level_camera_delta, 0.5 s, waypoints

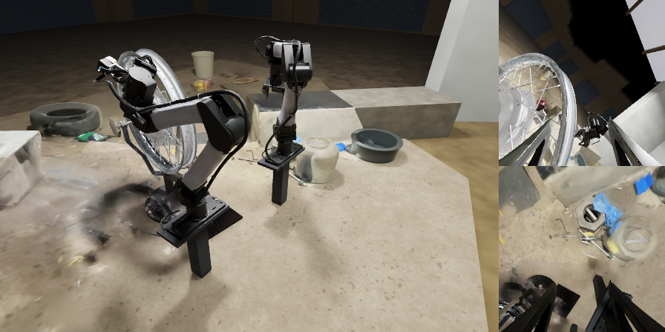R 117 493 1363, 3 96 29, 95 6 -30, 69. L -332 250 970, -4 -30 95, 56 -80 -23, 73. Camera 904, 0 53 84, 100 0 0

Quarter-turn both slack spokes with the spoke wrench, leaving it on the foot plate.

R554548504495548498487 L484524548498536476494
